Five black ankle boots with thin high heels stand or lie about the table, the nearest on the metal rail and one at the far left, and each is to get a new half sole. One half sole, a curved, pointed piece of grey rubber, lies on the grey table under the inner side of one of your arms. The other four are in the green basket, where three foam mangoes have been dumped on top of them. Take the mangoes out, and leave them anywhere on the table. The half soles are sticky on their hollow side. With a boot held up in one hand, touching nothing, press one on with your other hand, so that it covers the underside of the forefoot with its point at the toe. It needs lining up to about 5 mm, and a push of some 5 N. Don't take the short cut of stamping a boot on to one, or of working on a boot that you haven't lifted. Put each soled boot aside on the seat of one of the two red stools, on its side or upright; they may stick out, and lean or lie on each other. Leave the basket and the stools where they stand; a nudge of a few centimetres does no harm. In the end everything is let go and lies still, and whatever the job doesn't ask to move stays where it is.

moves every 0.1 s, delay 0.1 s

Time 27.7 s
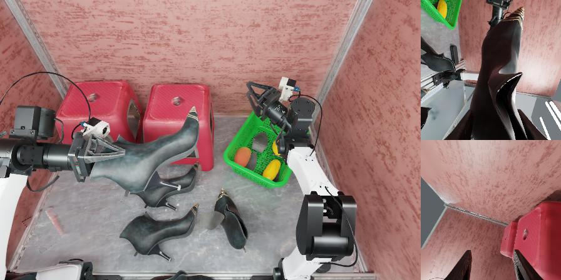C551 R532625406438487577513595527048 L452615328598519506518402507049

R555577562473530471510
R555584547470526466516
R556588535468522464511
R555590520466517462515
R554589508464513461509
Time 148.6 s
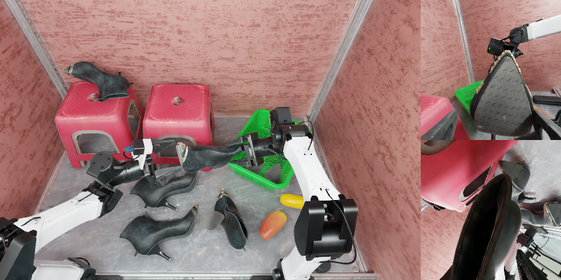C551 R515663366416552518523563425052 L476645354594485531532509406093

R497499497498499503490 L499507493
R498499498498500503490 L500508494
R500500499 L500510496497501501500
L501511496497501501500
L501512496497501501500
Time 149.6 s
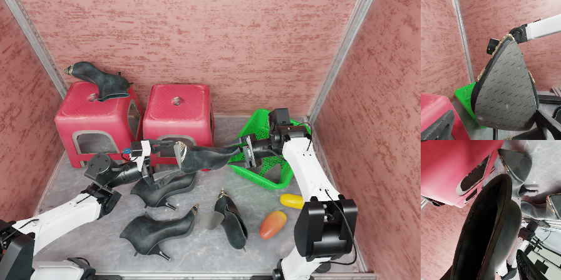C551 R513662365414548515521561424052 L476646353594486530531508405094

R503503503
R503503502 L501498499
R502502502
R502503502
R502502502
R502502502 L500498500
R502502501
R502502501
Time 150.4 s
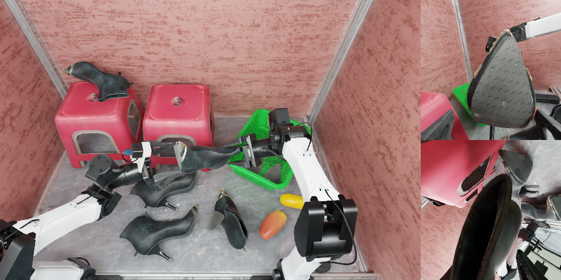C551 R513662365414548516521562424052 L476647352595486530531507405094

R501501501
hold
hold
hold
hold
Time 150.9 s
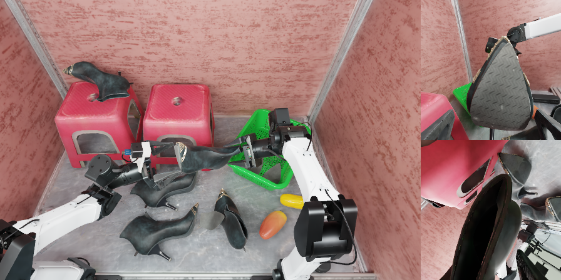C551 R514662365415549516521562424052 L476647352595486529531508405094

hold
L494500495500502500500
L487501490500504500500
L472500486501502500500
L458498485503500500500
R497490503504500499490 L450480489509492498500
R494481505507500498490 L450464493515486496500
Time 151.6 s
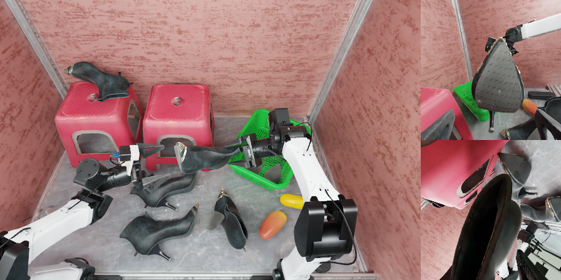C551 R514662365415549516521562424052 L464646349594485530532510406094

R489460511515501496490 L458457492517485496500
R483441515523502494490 L465458491517486497500
R482429522529505492490 L476472493511490498500
R483425528533509491490 L482481496507492499500
R488427540533516489490 L490491500503495499500
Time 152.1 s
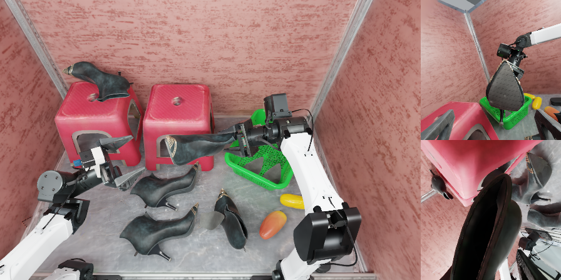C551 R509646369418550527526575440052 L452631345588473539546527415094

R493430549534522489490 L494495502501496499500
R498434560533528489490 L496498503
R501439569532532491490 L496498503
R505448576529536493490 L496498503
R509450576528539495490 L496498503
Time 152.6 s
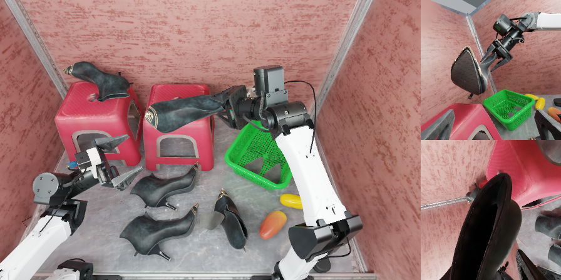C551 R503619384436543564530590469052 L451630345587472540547529417094

R513451572527541497490 L497498503
R515447568528542499490 L498499503
R517450562528543502490 L499500503
R518453557528543504490 L499501502
R518463551526544506490
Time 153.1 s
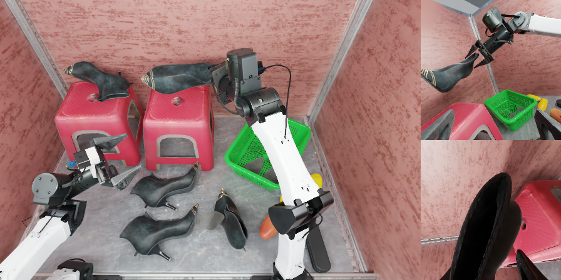C551 R503611405469530590530593479052 L450629345586472542549528418094

R517468546525545508490
R512481540524545509490
R508492534523544510490
R498511529519538509490
R490525526516533509490
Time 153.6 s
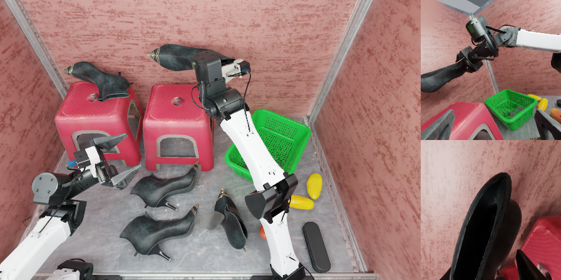C551 R500615419505516599527595483052 L450630346586472542550527418094

R485532522513525508490
R482534518512519508490
R490522510511514508490
R498510505512511508490
R506502502511511508490
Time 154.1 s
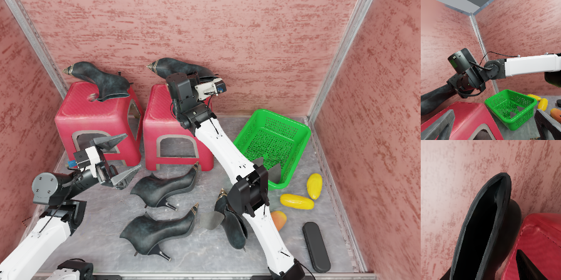C551 R489636428520515597528594480052 L450630346586472542550527418094

R510494498510510507490
R511479495510509507490
R512477494509508506490
R511477493509508506490
R511477493509508506490
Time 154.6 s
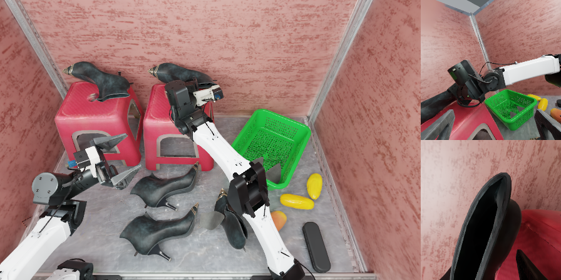C551 R488642429522514597526594480052 L450630346586472542550528418094

R511476493508508506490
R511476493508508505490
R511476494508508505490
R509477494508506505490
R507479495507505505490
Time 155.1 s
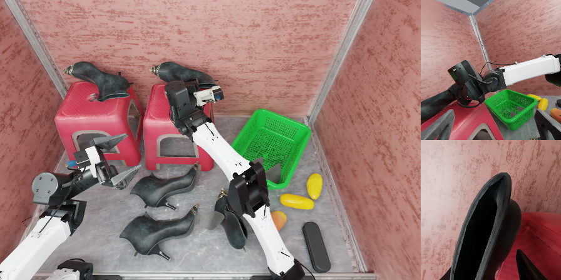C551 R490641429525512596525595481052 L450630346586472542550528418094

R505483496505503504490
R503491498503501503490
hold
R498503502
R498506502
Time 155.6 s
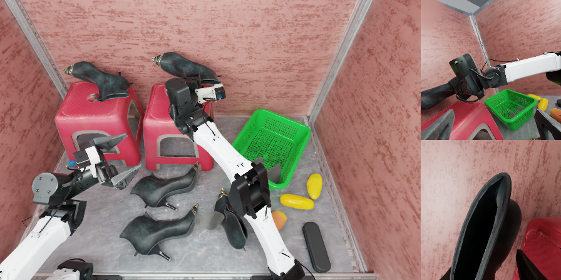C551 R492635427529507596520597487052 L450630346586472542550528418094

R498507502
R498507502
R498507502
R498507502
R498507502
R499507502
R500506501
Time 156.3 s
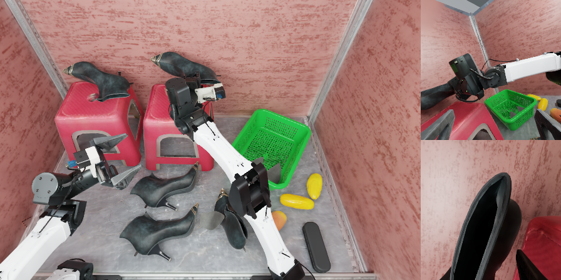C551 R491635427528507596520597488052 L450630345586472542549528418094

R500506501
R500505501
R501502501
hold
hold
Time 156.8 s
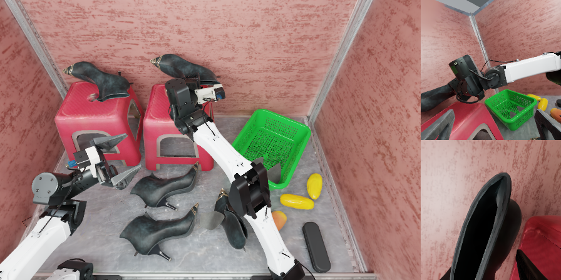C551 R491636427527508596521597486052 L450630345586472542549528418094

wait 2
R499501501502501501490
R498502500504501503490
R498512501504501503490
R499520500503501502490
R501518497503501502490
R502506495504501503490
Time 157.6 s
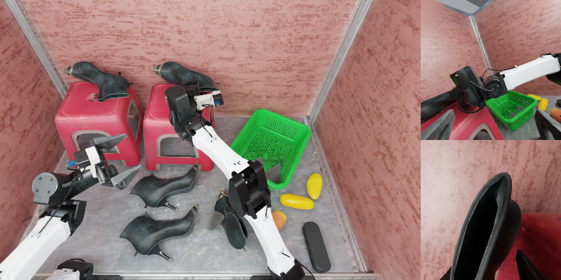C551 R490646429528508596520597486052 L450629345586472542549528418094

R501506495501500500490
R501508496499500498490
R501507496498500497514
R500506496498500497508
R501506497497500496507
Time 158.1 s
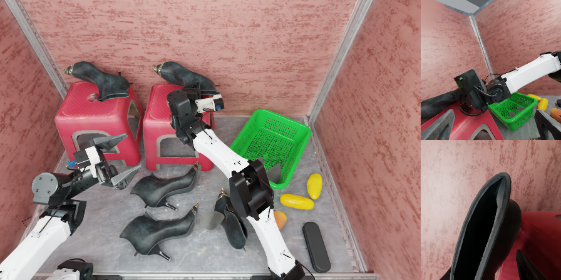C551 R491645428527506596517598490056 L450629345586472542549528418094

R500514498495501494500
R499517499494501494500
R500517499494501494500
R499517499494500494500
R500520498492500497506
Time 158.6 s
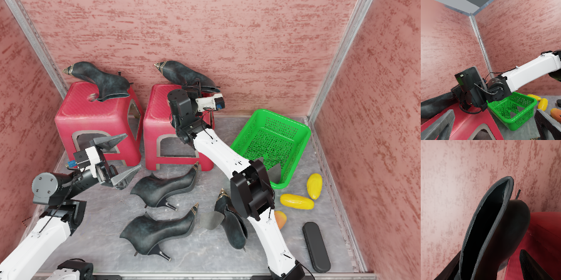C551 R491645428528505596516598490059 L450629345586472542549528418094

R500520497491500500506
R501519497489501505520
R501521497488501507517
R501522498486501508516
R500524499487501510508
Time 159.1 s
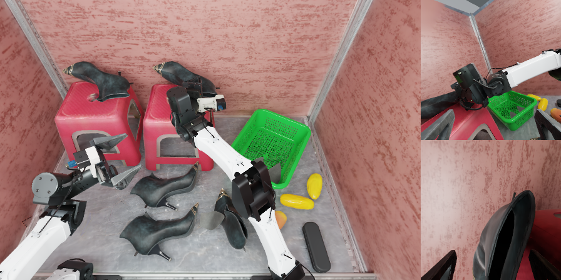C551 R492644426529511595509599486082 L450629345586472542549528418094

R499518501490501511500
R498518502492502512500
R495519497495501508500
R493518491497501505500
R491519483496500501500
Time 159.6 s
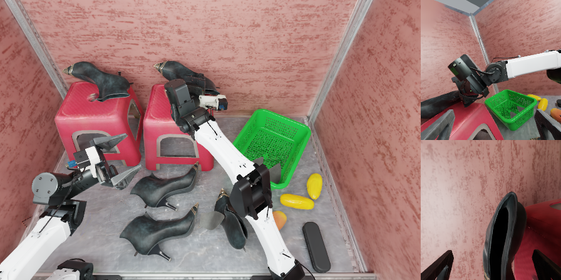C551 R493642424529520594495598480088 L450629345586472542549528418094

R490505476
R490497472
R491496472
R493499477
R495500481
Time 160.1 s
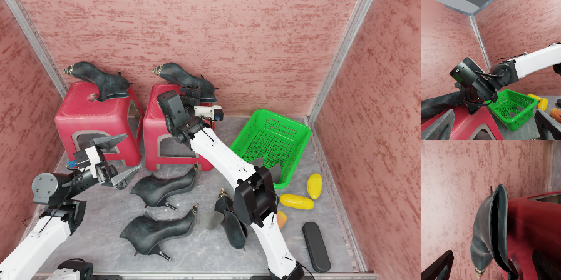C551 R489646414527524593496597477088 L450629345586472542549528418094

R498500487501502502500
R499499491
R501497495
R502497497
R502498498
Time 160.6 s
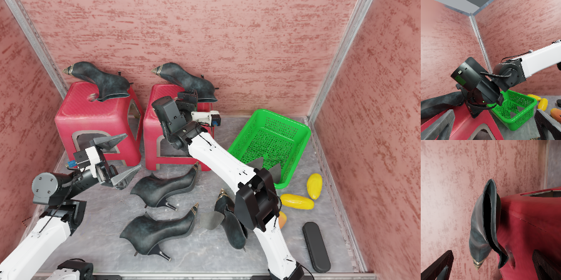C551 R487647410527524593496597477088 L450629345586472542549528418094

R502498498
R501498498
R501498498
R501498498
R501498498
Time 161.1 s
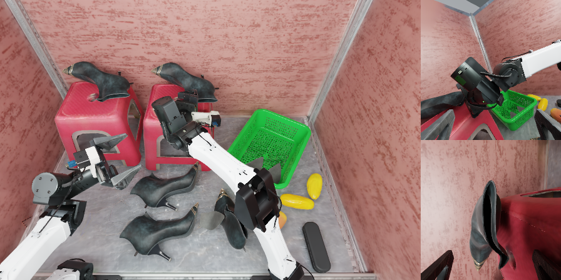C551 R487647410528523593495597477088 L450629345586472542549528418094

hold
hold
hold
R499502501
R499502501
R499502501
R499502501
R499502501
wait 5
R500500491499501498500
R500499481498502497500
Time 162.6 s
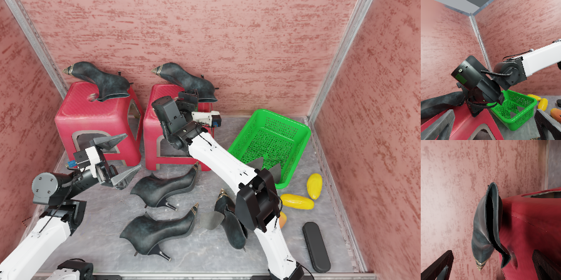C551 R488646409528523593494597478088 L450629345586472542549528418094

R501498465492498485500
R504496453487493473500
R518494460482490464495
R529494473479488459495
R539501489477487456493
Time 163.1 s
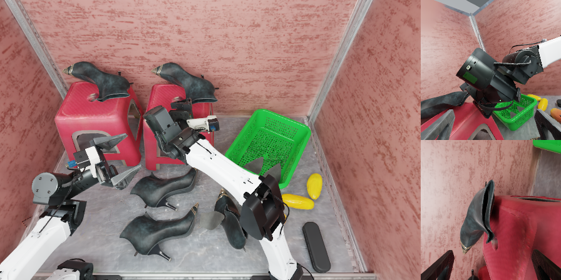C551 R486645396527528592519592467085 L450629345586472542549528418094

R543512497474486454493
R545518501472484454493
R544519502471482455493
R543518500470480457493
R543516499469479459493
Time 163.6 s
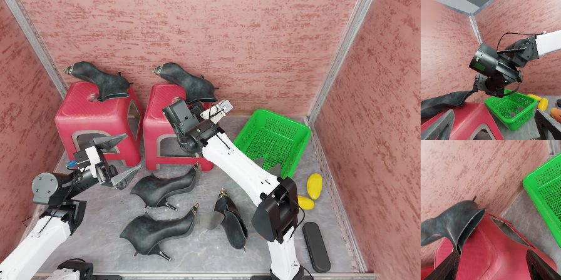C551 R502647396530540586565557450073 L450629345586472542549528418094

R543516497468477461493
R543517496468476462493
R543514493468474465493
R543512491468473467493
R542512488468471470493
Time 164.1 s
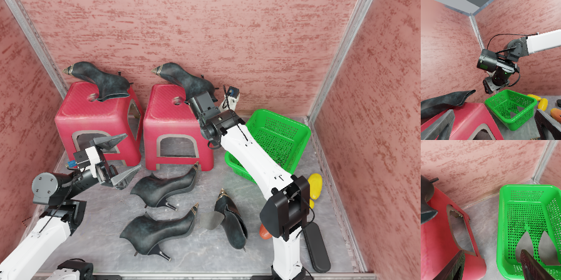C551 R519653397534558575591501458060 L450629345586472542549528418094

R541512487467469472493
R540513485467467474493
R539513483467465477493
R537513480467464480493
R535513478467462483493
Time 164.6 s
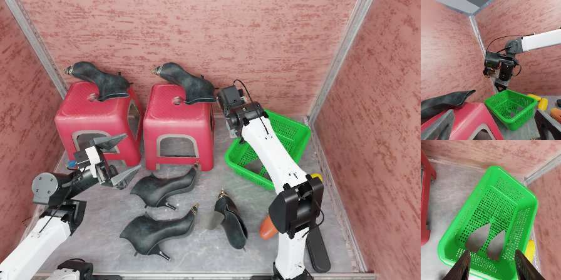C551 R539661392533576555590457505046 L450629345586472542549528418094

R532515476468460486493
R530516474468459490493
R527519472468458494493
R525523470468458497493
R520530471468458503493
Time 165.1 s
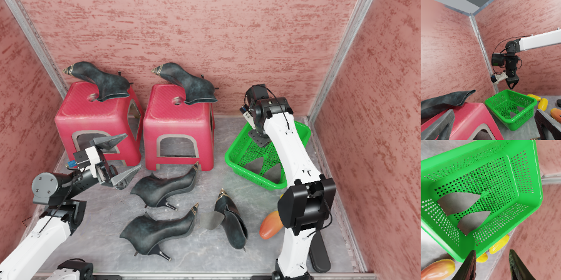C551 R553668384525591534570459558033 L450629345586472542549528418094

R516537471468459508493
R510555476468467514500
R505572481467475517500
R499579484468485517500
R495577484471492516500
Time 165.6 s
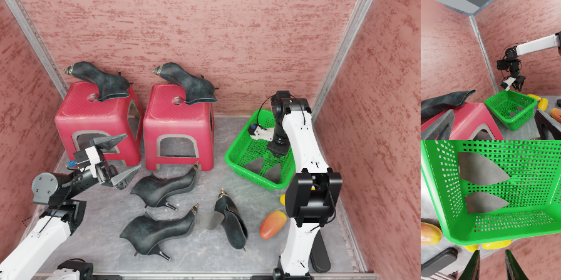C551 R562685379508600506547491588027 L450629345586472542549528418094

R492561484477496514500
R492548485481499512500
R494534488486500510500
R496526488489501508500
R497517489492501506500
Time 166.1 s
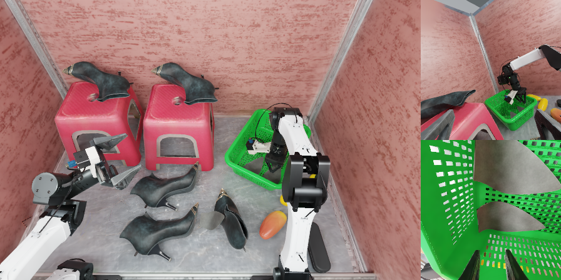C551 R560701377500599487544512589027 L450629345586472542549528418094

R497512489493501506500
R497511490494501505500
R497511490494501505500
R497511490494501505500
R497510491494501505500
R498509492495501504500
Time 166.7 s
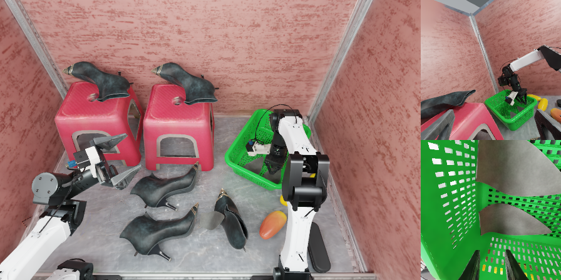C551 R560703376498599485544515589027 L450629345586472542549528418094

R499507494495501503500
R499503495497501502500
R499500497
R499498498
R500498498
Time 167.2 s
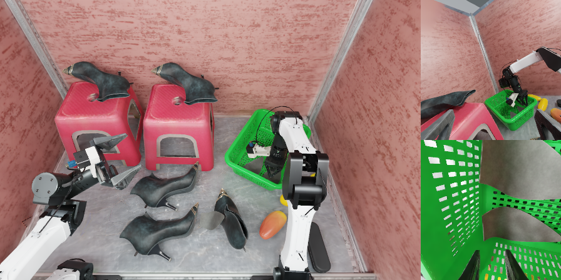C551 R560706374494598481544520588027 L450629345586472542549528418094

R500498498
R500498499
R500498500
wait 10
R500502501
R500505502
R500510501
R499516500
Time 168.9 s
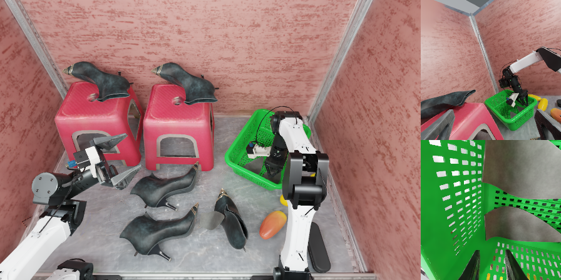C551 R560706374494598480544521587027 L450629345586472542549528418094

R498521499499501499500
R498522501
R498522503500500500500
R497525502
R497524501499500500500
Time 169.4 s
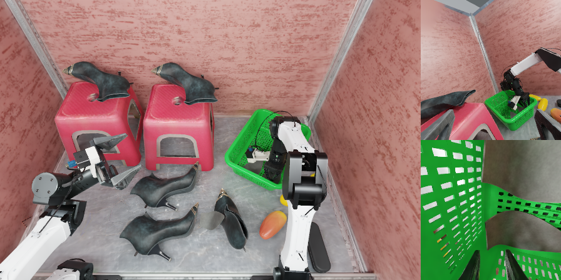C551 R560711372494597478545523586027 L450629345586472542549528418094

R496524499
R496521499498499500500
R496518499
R500516508502499498500
R504515515505499497500
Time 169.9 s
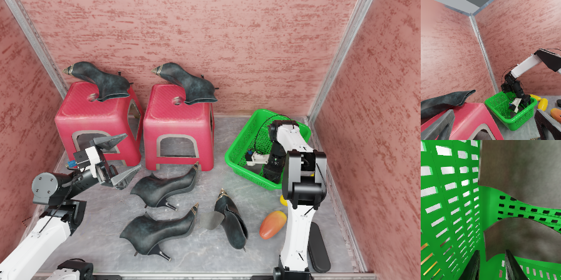C551 R559715371494597477545523586027 L450629345586472542549528418094

R509513524510499494500
R513511530513499492500
R516510534515500491500
R518507535517500491500
R519505536518500491500
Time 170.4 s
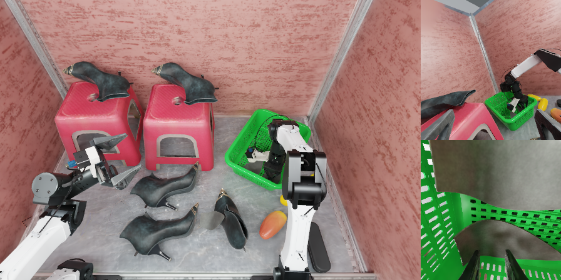C551 R562716379500599489545510589027 L450629345586472542549528418094

R519503537518500491500
R519498539521501490500
R519495541523501490500
R513494530524501490500
R509491522525501490500
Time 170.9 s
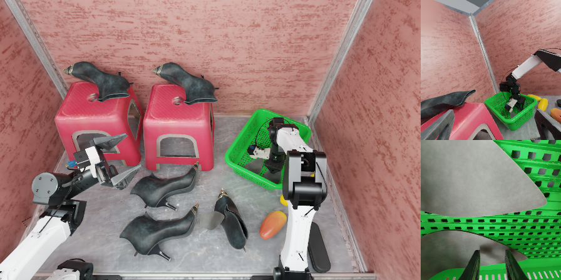C551 R567720388510599506545490589027 L450629345586472542549528418094

R504489514524501490500
R501487514524501490500
R497490513521501492500
R496493510518500493500
R497494508514501495500
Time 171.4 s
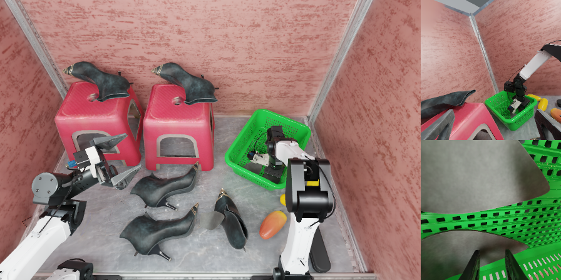C551 R568720385520595525543469585027 L450629345586472542549528418094

R497496505510500497500
R497496506507500498500
R498496507506500499500
R498496507505500499500
R498496507505500499500
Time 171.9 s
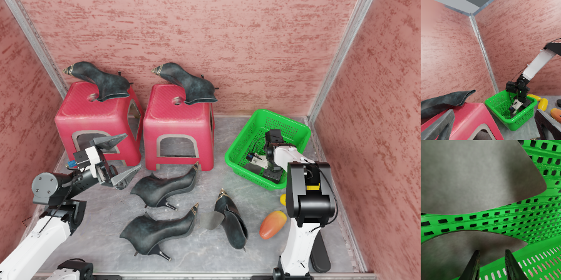C551 R568720385522593529542465583027 L450629345586472542549528418094

R498496507505500499500
R498496507505500499500
R498496507505500499500
R498496506504500500500
R499497506503500500500
R500497504
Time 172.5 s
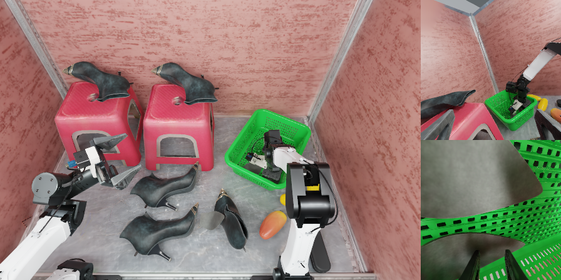C551 R567719386523592531542462582027 L450629345586472542549528418094

R500498502
hold
hold
R500492494497500500500
R501486488494501500500
R500465485494507502500
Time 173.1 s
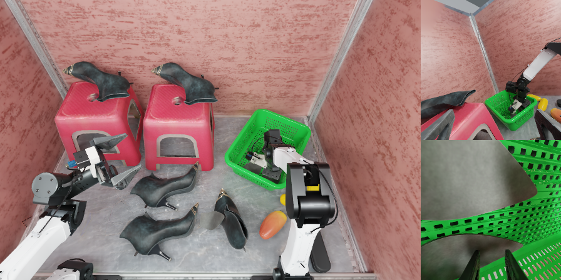C551 R567719386523592531542461582027 L450629345586472542549528418094

R500447485495514504500
R496434493501526508500
R492432497506536512500
R489448497506541514500
R488463494504544515500
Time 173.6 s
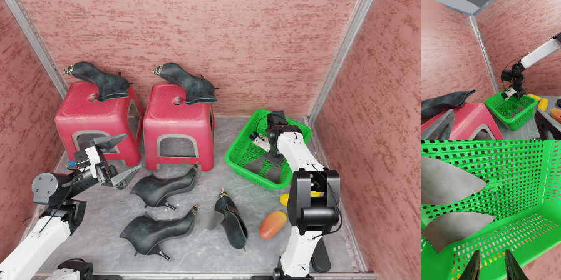C551 R565692389522591534567460563027 L450629345586472542549528418094

R488477492502545516500
R488486493502546516500
R488497495500546516500
R488503495499547516500
R487505496499547516517
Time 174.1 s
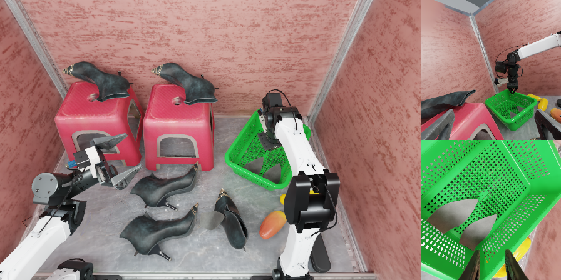C551 R558680390520592533595474515027 L450629345586472542549528418094

R486506496499547516517
R484509495498547516522
R482514495496547517513
R479523494493546518519
R476530493490545520513
